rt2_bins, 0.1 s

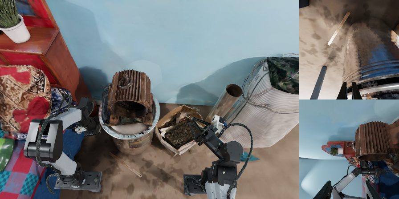R 203 -208 677, 74 67 7, 2 7 -100, 50. L 250 254 411, 0 -26 -97, 100 7 -2, 9. Camera -119 -26 1373, 52 0 -85, 3 -100 1

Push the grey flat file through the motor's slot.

0 126 132 127 121 127 133 156 127 128 132 128 127 128 231
